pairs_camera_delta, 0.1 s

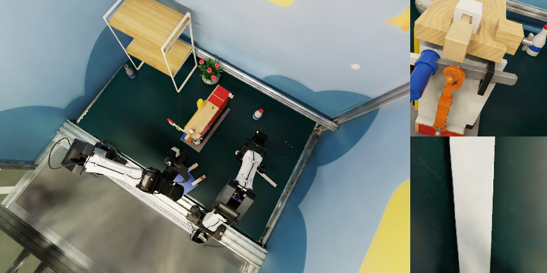R 199 108 992, 0 21 98, -68 72 -16, 37. L -86 76 841, 54 -71 46, 84 40 -37, 14. Camera 1007, 1 -21 -98

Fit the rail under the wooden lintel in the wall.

R: position x=-2 y=-1 z=+1 rotation rx=-0.1 ry=-0.4 rz=-1.1 grip=+1 | L: position x=+0 y=+0 z=+0 rotation rx=-0.1 ry=+0.0 rz=-0.1 grip=-1
